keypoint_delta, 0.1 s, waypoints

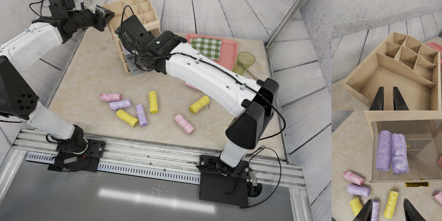R -93 455 406, -29 75 59, 91 2 42, 46. L -223 416 622, 56 35 75, 80 2 -60, 13. Camera 708, 0 91 42, 100 0 0

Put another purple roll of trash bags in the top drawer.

R500610418492508481508524475 L499516502491510502498511495
